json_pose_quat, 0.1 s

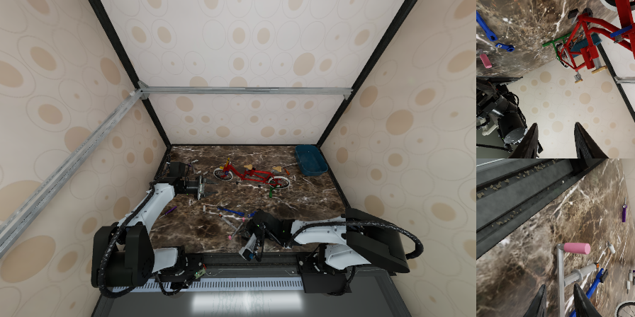R 109 37 48, 5 73 -68, 47 58 66, 29. L 275 157 192, 19 -89 -41, 89 -1 45, 36. Camera -55 63 793, 65 -1 -76, -1 -100 1
{"right": {"position": [0.109, 0.037, 0.048], "rotation": [0.075, -0.232, -0.887, -0.393], "gripper": 0.029}, "left": {"position": [0.275, 0.157, 0.192], "rotation": [0.498, 0.677, 0.495, -0.222], "gripper": 0.036}}

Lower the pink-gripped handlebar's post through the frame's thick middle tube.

{"right": {"position": [0.110, 0.038, 0.049], "rotation": [0.074, -0.235, -0.884, -0.396], "gripper": 0.028}, "left": {"rotation": [0.498, 0.677, 0.494, -0.222], "gripper": 0.037}}
